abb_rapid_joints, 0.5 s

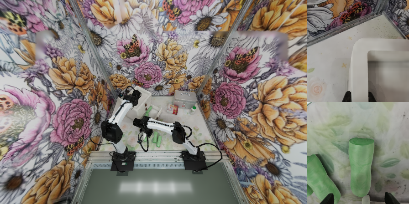R joints 68 132 120 -78 -1 -83, 168 110 86, -1 -1 -100, 49 87 -1, 62. L joints -17 98 97 -69 -44 -71, 387 306 261, 44 59 -68, 85 -51 11, 17. Camera -128 55 901, 65 -1 -76, -1 -100 1
T_ROB_R: MoveAbsJ [67.6,132.5,119.8,-78.1,-0.6,-83.3], vmax, fine, tool0;
T_ROB_R: g_MoveTo 61.6;
T_ROB_L: MoveAbsJ [-17.3,97.8,96.6,-69.2,-44.2,-70.9], vmax, fine, tool0;
T_ROB_L: g_MoveTo 17.1;

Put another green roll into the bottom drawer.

T_ROB_R: MoveAbsJ [67.2,135.3,108.1,-63.4,-0.9,-83.7], vmax, fine, tool0;
T_ROB_R: g_MoveTo 62.5;
T_ROB_L: g_MoveTo 3.1;
